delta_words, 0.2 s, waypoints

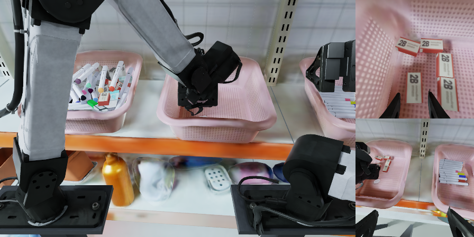R 258 191 352, -2 54 84, 100 1 2, 92. L 43 392 586, -1 64 77, 100 2 0, 35. Camera 425, -1 62 78, 100 2 0

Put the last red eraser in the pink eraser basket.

R right 0 tipaway 0 L left 7 down 1 near 2 ccw 1 tipleft 1 open 1
